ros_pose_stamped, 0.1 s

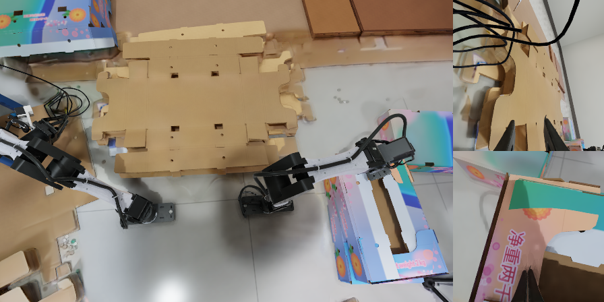R 76 -578 201, 14 -57 -81, -97 -24 0, 0. L 324 485 196, 78 -55 -28, -1 -47 88, 28. Camera -151 -29 1017, 36 -6 -93, -8 -100 3
right_pose: {position: {x: 0.0761, y: -0.5783, z: 0.2010}, orientation: {x: 0.747, y: -0.587, z: 0.245, w: 0.192}}
right_gripper: {position: 0.0000}
left_pose: {position: {x: 0.3244, y: 0.4851, z: 0.1963}, orientation: {x: 0.770, y: 0.221, z: 0.376, w: 0.465}}
left_gripper: {position: 0.0280}

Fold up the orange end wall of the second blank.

right_pose: {position: {x: 0.0763, y: -0.5791, z: 0.2121}, orientation: {x: 0.745, y: -0.589, z: 0.246, w: 0.192}}
left_pose: {position: {x: 0.3243, y: 0.4848, z: 0.1960}, orientation: {x: 0.771, y: 0.221, z: 0.375, w: 0.465}}
left_gripper: {position: 0.0293}
